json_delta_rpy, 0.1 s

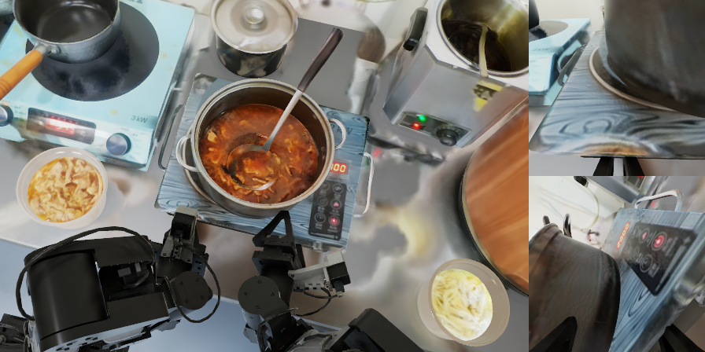R 271 -89 93, 97 -8 -22, -23 -44 -87, 75. L 259 87 50, 96 2 -27, 1 -100 -2, 10. Camera 11 6 872, 41 -4 -91, 21 -97 13

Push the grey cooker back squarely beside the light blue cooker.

{"right": {"position": {"x": 2.0, "y": 0.6, "z": 0.8}, "rotation": {"roll": -0.2, "pitch": -0.1, "yaw": -0.2}, "grip": 0.80}, "left": {"position": {"x": 2.2, "y": 0.0, "z": 1.3}, "rotation": {"roll": -0.3, "pitch": -0.2, "yaw": 0.1}, "grip": 0.09}}
